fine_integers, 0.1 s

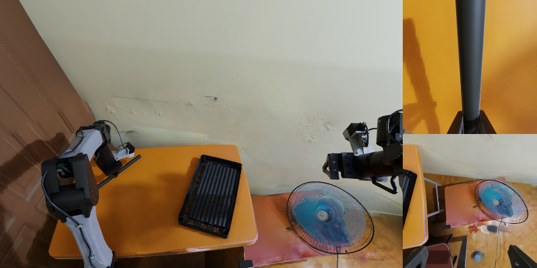R 283 -353 310, 49 -1 -87, 0 -100 1, 92. L 367 424 71, 0 1 -100, -62 -79 -1, 16. Camera -85 34 819, 68 4 -73, 6 -100 0
28327,-35301,30955,30335,54,7930,9200,36748,42375,7058,-29597,10225,-27,1627

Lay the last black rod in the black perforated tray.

28310,-35294,30966,30337,52,7933,9200,36682,42347,7044,-29607,10243,-2,0
